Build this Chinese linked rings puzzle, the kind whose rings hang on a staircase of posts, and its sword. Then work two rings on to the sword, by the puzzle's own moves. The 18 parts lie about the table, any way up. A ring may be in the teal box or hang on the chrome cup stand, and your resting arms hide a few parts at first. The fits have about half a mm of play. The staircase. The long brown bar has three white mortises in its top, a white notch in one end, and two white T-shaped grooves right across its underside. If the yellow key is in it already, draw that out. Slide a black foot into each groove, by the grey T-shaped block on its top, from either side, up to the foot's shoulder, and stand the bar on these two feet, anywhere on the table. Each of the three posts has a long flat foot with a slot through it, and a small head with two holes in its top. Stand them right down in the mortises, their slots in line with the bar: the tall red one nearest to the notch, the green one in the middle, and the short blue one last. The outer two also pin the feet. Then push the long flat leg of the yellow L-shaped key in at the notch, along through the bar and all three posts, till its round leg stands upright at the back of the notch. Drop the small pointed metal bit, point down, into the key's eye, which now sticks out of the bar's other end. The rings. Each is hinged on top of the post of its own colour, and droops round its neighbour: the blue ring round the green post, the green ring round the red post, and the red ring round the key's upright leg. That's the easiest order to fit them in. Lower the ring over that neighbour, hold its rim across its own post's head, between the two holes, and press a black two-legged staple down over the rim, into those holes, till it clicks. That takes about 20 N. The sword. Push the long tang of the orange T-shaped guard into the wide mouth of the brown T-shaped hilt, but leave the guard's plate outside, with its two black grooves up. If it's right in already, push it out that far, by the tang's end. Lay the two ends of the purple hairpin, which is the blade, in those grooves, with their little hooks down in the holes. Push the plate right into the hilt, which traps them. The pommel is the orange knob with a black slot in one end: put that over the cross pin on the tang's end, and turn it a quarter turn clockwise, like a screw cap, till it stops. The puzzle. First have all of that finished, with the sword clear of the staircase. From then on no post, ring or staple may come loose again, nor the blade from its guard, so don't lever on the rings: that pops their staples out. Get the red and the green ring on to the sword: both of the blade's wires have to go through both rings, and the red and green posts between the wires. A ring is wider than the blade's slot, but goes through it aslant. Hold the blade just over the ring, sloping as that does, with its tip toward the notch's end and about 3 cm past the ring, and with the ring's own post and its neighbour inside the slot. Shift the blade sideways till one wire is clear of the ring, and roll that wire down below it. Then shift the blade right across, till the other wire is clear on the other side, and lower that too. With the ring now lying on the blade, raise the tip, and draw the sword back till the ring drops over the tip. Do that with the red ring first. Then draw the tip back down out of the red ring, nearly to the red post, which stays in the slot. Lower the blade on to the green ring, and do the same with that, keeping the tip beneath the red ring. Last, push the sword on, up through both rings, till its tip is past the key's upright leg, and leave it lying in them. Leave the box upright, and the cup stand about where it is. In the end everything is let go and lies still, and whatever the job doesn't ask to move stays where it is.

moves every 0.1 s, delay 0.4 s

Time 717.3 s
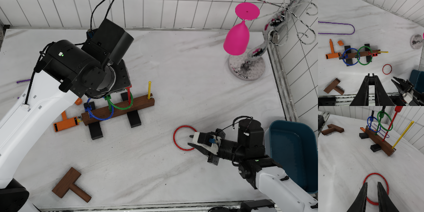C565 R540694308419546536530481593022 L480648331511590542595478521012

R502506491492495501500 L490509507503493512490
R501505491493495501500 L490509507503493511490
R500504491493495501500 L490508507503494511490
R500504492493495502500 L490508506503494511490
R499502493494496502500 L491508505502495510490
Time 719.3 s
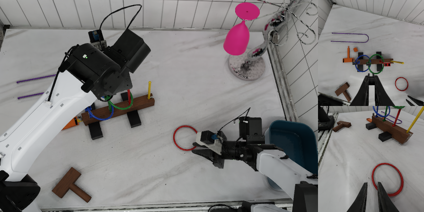C565 R543701304419554520524501597022 L474651334485586548595500530012

R488518504
R490518504
R492513507503503499500
R494510509505503499500
R494508508505503499500
R494508509505503498500
R494507508505503498500
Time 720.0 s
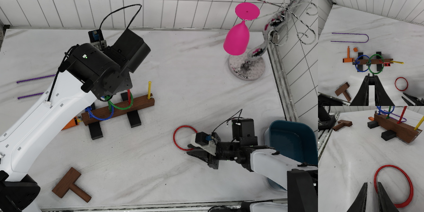C565 R540706304417553517522502598022 L474651334485586548595500530012

R494508507504503498500
R497507506503503498500
R500505506502504498500
R502503505502504498500
R502504503501503498500
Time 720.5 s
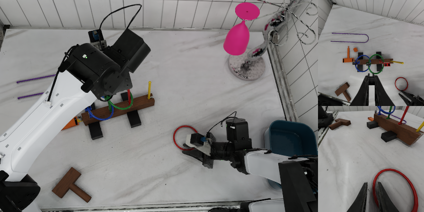C565 R536708305417552519522498598022 L474651334485586548595500530012

R502504501501503498500
R502504501501502498500
R501504501
R501502502
hold
